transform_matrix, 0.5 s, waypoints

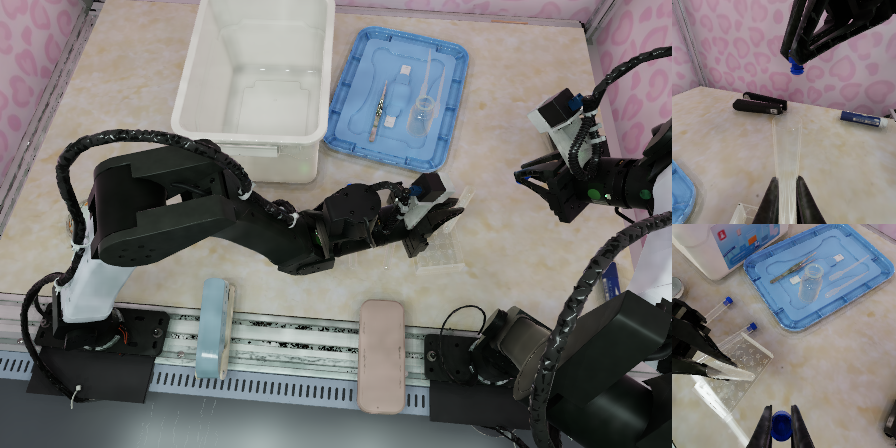R 233 -314 185, 48 51 -71, 72 -69 -1, 14. L 211 -231 108, 38 -92 -9, -93 -38 0, 13. Camera -99 -71 704, 41 3 -91, 8 -100 0
right matrix: 0.499 0.721 0.480 0.233 0.507 -0.692 0.513 -0.314 0.702 -0.013 -0.712 0.185; gripper: 0.014
left matrix: 0.032 -0.925 0.378 0.211 -0.080 -0.379 -0.922 -0.231 0.996 -0.001 -0.086 0.108; gripper: 0.013

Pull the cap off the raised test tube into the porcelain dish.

right matrix: 0.497 0.722 0.481 0.233 0.509 -0.692 0.512 -0.314 0.702 -0.009 -0.712 0.185; gripper: 0.000
left matrix: 0.031 -0.926 0.377 0.210 -0.080 -0.378 -0.922 -0.229 0.996 -0.001 -0.086 0.109; gripper: 0.030
